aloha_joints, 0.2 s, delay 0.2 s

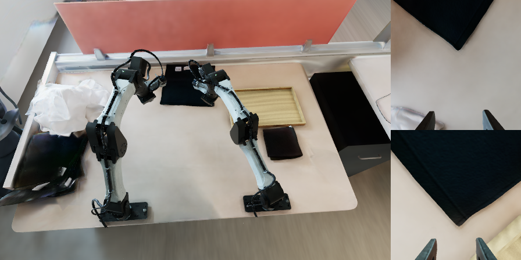R joints 23 159 166 -82 6 -29, 529 -110 73, 28 -1 -96, 74 -64 22, 39. L joints -13 124 123 -67 0 50, 495 197 174, 37 -9 -93, -83 -47 -29, 48. Camera -117 10 956, 47 -3 -88, -6 -100 0
[-0.228, 2.173, 2.154, -1.163, -0.003, 0.867, 0.51, 0.396, 2.778, 2.892, -1.427, 0.112, -0.498, 0.42]

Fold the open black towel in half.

[-0.278, 2.461, 2.465, -1.215, -0.052, 1.110, 0.47, 0.397, 2.822, 2.894, -1.419, 0.138, -0.767, 0.42]
